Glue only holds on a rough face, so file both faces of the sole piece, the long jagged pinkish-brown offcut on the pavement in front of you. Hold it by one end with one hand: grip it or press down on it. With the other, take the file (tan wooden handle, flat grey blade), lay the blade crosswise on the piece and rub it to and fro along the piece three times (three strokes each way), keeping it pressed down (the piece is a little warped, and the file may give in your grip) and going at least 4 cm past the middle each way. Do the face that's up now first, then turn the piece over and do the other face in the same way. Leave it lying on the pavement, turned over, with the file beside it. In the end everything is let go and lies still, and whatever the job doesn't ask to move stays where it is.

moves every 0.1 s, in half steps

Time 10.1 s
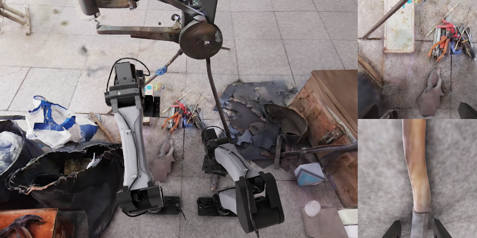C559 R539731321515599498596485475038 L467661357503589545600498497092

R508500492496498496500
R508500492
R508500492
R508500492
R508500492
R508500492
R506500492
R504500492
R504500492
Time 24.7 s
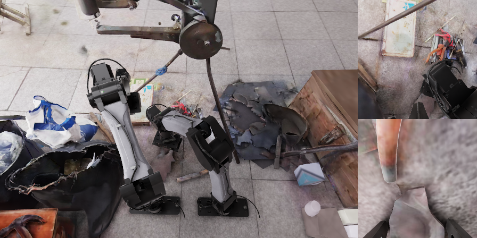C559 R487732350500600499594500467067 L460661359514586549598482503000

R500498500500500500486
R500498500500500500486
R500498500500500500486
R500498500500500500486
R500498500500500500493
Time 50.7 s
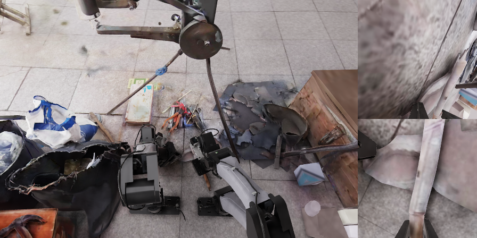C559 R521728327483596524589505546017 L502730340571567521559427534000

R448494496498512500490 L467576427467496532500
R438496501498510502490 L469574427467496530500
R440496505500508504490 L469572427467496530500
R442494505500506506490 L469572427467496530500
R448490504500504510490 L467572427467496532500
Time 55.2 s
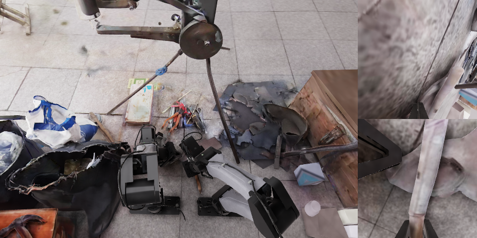C559 R513729326488597523591501542017 L502730341571567522559426533000

R458484504501498512490 L466572423465496532500
R468484507500500510490 L466574423463496532500
R482490511502504506490 L466574423463496530500
R491492512502506502490 L466572423463496530500
R497492512504506500490 L466572423465496530500
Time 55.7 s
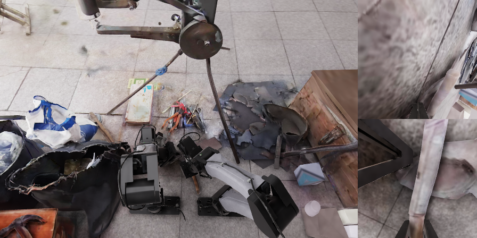C559 R511729325486597522590503543017 L502731341571567522559426533000

R503494512504508496490 L467570425465496532500
R509494512504510494490 L466570423465496532500
R511496512504510494490 L466572423465496530500
R510496510504508494490 L466572423463496530500
R510496510504508494490 L466572423463496530500
R508496510504506494490 L466572423465496530500
R508496510504506494490 L466572423465496532500
R500500500500500500490 L466572423465496530500
L466572423463496530500
L466572423463496530500
L466572423465496530500
L467570425465496532500
L466570423465496532500
L466572423465496530500
L466572423463496530500
L466572423463496530500
L466572423465496530500
L466570423465496532500
L466572423465496532500
L466572423463496530500
R518508503501508488490 L466574423463496530500
R534516508505516478490 L466572423463496530500
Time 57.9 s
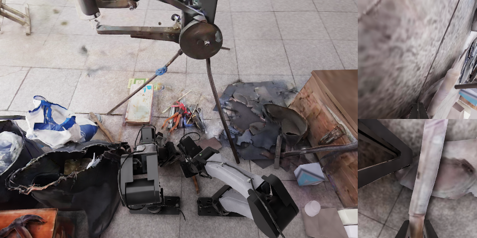C559 R511729325486597522591503542017 L502731341571567522559426533000

R553514512505518478490 L467570425465496532500
R571508517507518480490 L467570425465496532500
R587504518507518482490 L466572423465496530500
R603504517507518480490 L466572423463496530500
R601506511505510480490 L466572423463496532500
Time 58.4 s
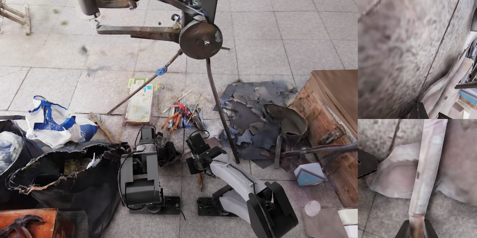C559 R519729329490596526595502531017 L502731341571566522559426533000

R592508508503502482490 L466572423465496532500
R580504504501496484490 L466572423465496532500
R582504502501496484490 L466574423463496532500
R588508500499500482490 L466574423463496532500
R590510496497502480490 L466574423463496532500
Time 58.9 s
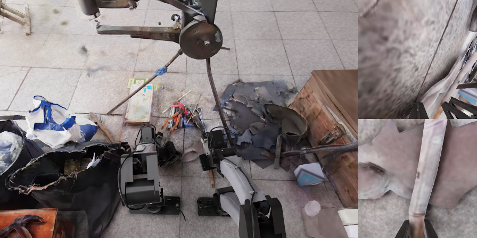C559 R533729332491595529596501526017 L502730341572566522558426533000

R572508495497496482490 L464580418461496534500
R554506494495492486490 L464582416460496534500
R538506494496492490490 L466576419463496532500
R536504494496494490490 L468574421463496532500
R530504493495496488490 L468574421463496532500
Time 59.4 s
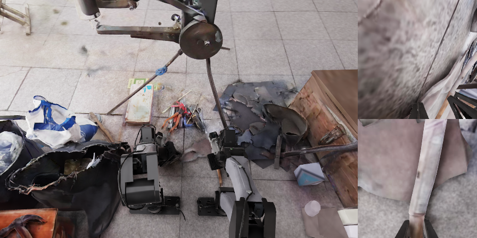C559 R540729333492595530596499528017 L502730341571567522559426533000

R526502493495498488490 L468574421463496530500
R493504480490488500490 L468574421463496530500
R463504470487476513490 L468574421463496530500
R446502466489476513490 L468572421463496530500
R433502469491478512490 L468572421463496530500
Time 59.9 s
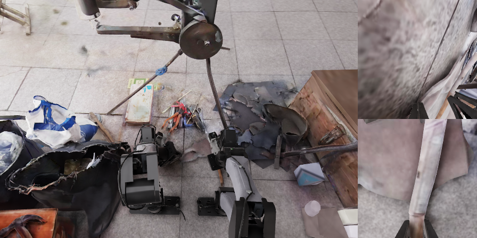C559 R539729333492595530594498533017 L502730341571567522559426533000

R420500466491482512490 L468572421463496530500
R416502464489488515490 L468572421463496530500
R418502466489494515490 L468572421463496530500
R424506467487498515490 L468572421463496530500
R429504469489502513490 L470572421463496530500
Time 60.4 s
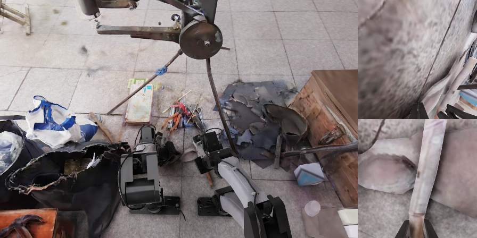C559 R524729329485595526590502544017 L502731341571567523559426533000

R439506479490506506490 L470572419463496530500
R444504491494508504490 L470572421463496530500
R436502493494504508490 L470572419463496530500
R432496495497502512490 L468574419463496530500
R424490493497496518490 L468574421463496530500
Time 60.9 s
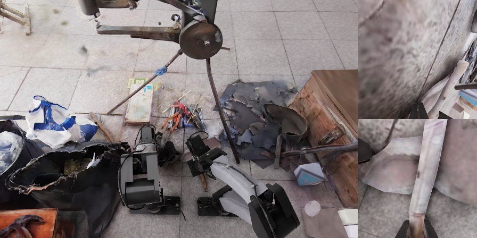C559 R519729328494596527592495539017 L502730341571567523559426533000

R424488493495492522490 L468574421463496530500
R426488493493492524490 L468572421463496530500
R438488495493492524490 L468572421465496530500
R448490494495492522490 L468572421465496530500
R484494493496500508490 L470574419463496530500
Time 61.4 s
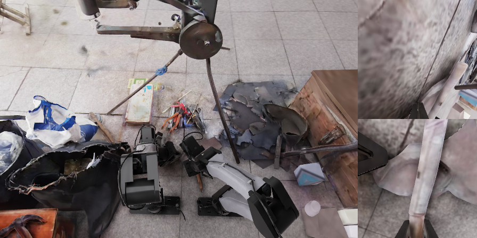C559 R515729327493596526592496538017 L502731341571567523559426533000

R516498493496510494490 L470572419463496530500
R520500493496510492490 L468572421463496530500
R536500496498510492490 L468572419463496530500
R552498500498510494490 L468572419463496530500
R568498503500510492490 L470572419463496530500
